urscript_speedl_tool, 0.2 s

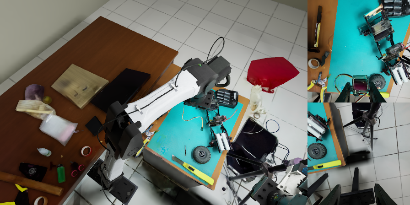R 317 559 4, 20 96 21, 71 0 -70, 54. L 163 591 319, 17 97 19, 93 -9 -35, 30. Camera 784, 0 88 48, 100 0 0

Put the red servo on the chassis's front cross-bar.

speedl(in_tool([0.000, 0.000, 0.000, 0.00, 0.00, 0.00]), a=5) # right
rq_move(106) # right
speedl(in_tool([0.095, -0.002, 0.008, -0.23, 0.06, 0.68]), a=5) # left
rq_move(187) # left
